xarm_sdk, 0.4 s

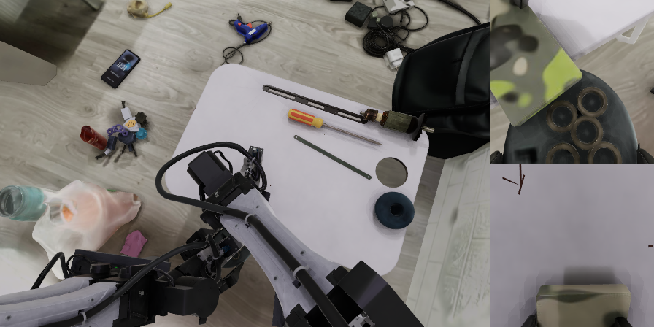R 211 -29 16, 15 -4 -99, -14 -99 2, 47. L 98 3 5, 45 -47 -76, -73 -68 -1, 86. Camera 141 -76 667, 23 9 -97, 12 -99 -6
right.set_servo_cartesian([210.7, -28.9, 16.4, 178.9, -9.1, -7.7])
right.set_gripper_position(431)
left.set_servo_cartesian([98.5, 3.3, 4.8, -179.3, -40.7, -47.4])
left.set_gripper_position(792)

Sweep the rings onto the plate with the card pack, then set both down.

right.set_servo_cartesian([219.5, -35.5, 42.1, 179.3, -10.7, -9.9])
right.set_gripper_position(23)
left.set_servo_cartesian([98.5, 3.3, 4.7, -179.3, -40.7, -47.3])
left.set_gripper_position(415)
